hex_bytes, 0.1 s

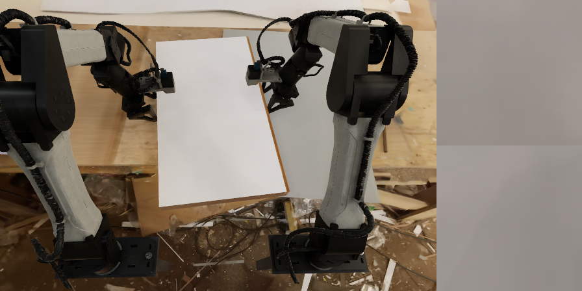R 156 595 464, -44 89 -12, -11 8 99, 75. L -173 586 428, 42 90 7, 12 2 -99, 76. Camera 618, 2 89 46, 100 -2 0

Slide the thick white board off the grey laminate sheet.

8D381E85A7EC8577DD3127B97E97C980D8018042FA
